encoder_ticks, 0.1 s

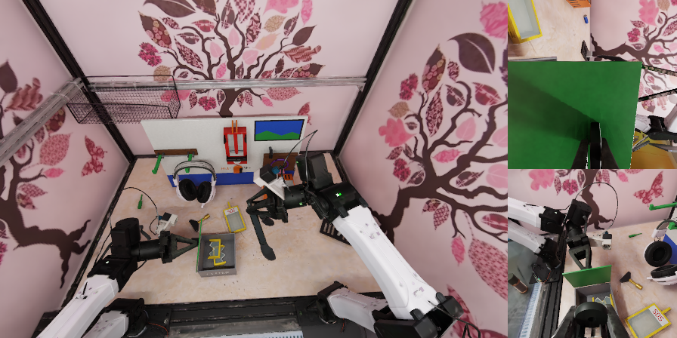R joints 21 69 77 -49 -60 -29, 210 -66 349, 3 94 -33, 99 -8 -14, 24. L joints -5 50 21 -6 69 -55, 186 129 172, 20 -96 -21, 1 -22 98, 8. Camera -73 -51 817, 66 -4 -75, -5 -100 1
2291,2838,2928,1490,1367,1717,24,1992,2612,2284,1981,2837,1418,8

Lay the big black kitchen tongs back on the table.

2218,2847,3008,1293,1437,1657,0,1889,2642,2373,1807,2674,1456,0
